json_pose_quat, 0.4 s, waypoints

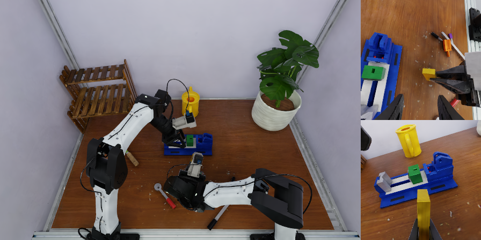R 279 6 96, 92 -7 -37, -16 -97 -21, 12. L 338 44 185, -17 -63 -75, -96 -6 27, 46. Camera -108 43 882, 63 1 -78, 0 -100 -1
{"right": {"position": [0.279, 0.006, 0.096], "rotation": [0.043, -0.820, 0.125, -0.558], "gripper": 0.012}, "left": {"position": [0.338, 0.044, 0.185], "rotation": [0.317, 0.711, -0.609, 0.151], "gripper": 0.046}}

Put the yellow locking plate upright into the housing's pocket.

{"right": {"position": [0.288, 0.007, 0.115], "rotation": [0.063, -0.785, 0.120, -0.605], "gripper": 0.000}, "left": {"position": [0.331, 0.026, 0.185], "rotation": [0.323, 0.712, -0.615, 0.101], "gripper": 0.045}}
